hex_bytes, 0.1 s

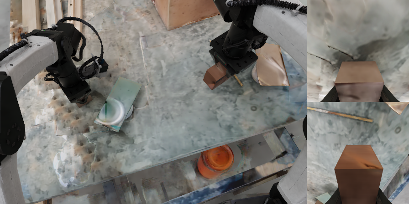R 183 567 384, 0 100 7, 57 6 -82, 40. L -244 690 373, 0 100 -1, 58 -1 -81, 51. Camera 718, -1 89 45, 100 2 0

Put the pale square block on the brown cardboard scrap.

92881A82B7D47FE8CAB178008008008008008008D7
